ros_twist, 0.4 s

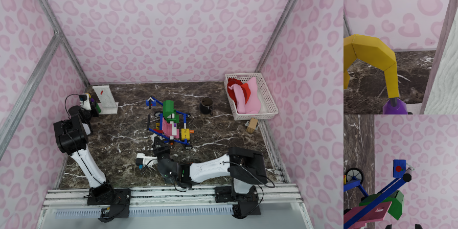R 197 71 213, 94 34 -8, 8 3 100, 21. L 506 461 100, 97 -4 -23, -3 -100 4, 16. Camera -178 11 986, 55 -1 -83, -2 -100 0

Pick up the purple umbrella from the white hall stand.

right_twist: {linear: {x: 0.000, y: 0.000, z: 0.000}, angular: {x: 0.00, y: 0.00, z: 0.00}}
right_gripper: {position: 0.020}
left_twist: {linear: {x: -0.007, y: -0.005, z: 0.000}, angular: {x: 0.06, y: -0.04, z: 0.38}}
left_gripper: {position: 0.000}
